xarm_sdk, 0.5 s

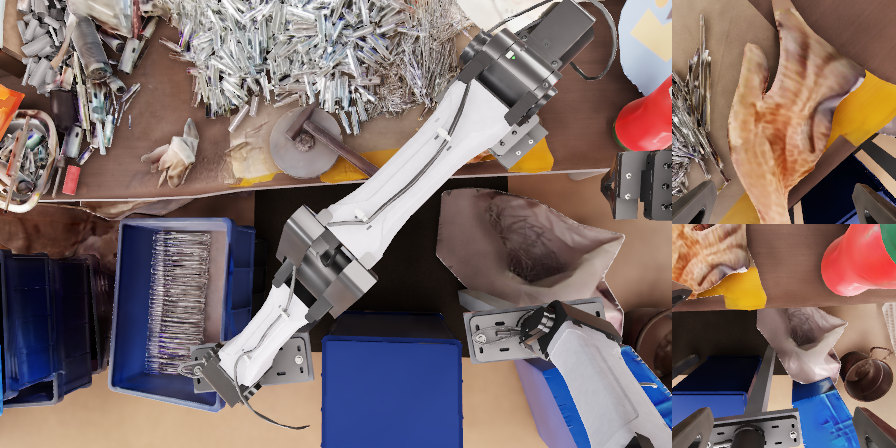R 188 -331 200, 19 -3 -98, -13 -99 1, 91. L 323 -195 81, 12 -16 -98, -82 -57 -1, 92. Camera 146 -23 699, 10 11 -99, -14 -98 -13
right.set_servo_cartesian([187.6, -330.7, 199.9, 179.5, -11.4, -7.5])
right.set_gripper_position(841)
left.set_servo_cartesian([323.5, -194.8, 81.5, -179.7, -11.7, -55.2])
left.set_gripper_position(850)

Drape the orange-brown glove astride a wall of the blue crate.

right.set_gripper_position(850)
left.set_servo_cartesian([325.5, -202.7, 20.3, -180.1, -8.5, -56.4])
